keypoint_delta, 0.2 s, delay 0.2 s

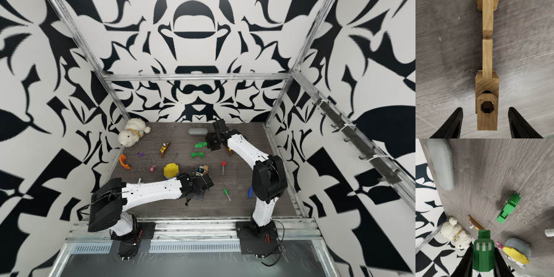R -5 645 479, -52 77 37, 22 54 -82, 22. L -55 742 223, 7 97 25, 96 0 -28, 52. Camera 801, 0 78 63, 100 -1 0

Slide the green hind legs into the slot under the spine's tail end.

R500500500505512482495488518 L504523508504500496495500500
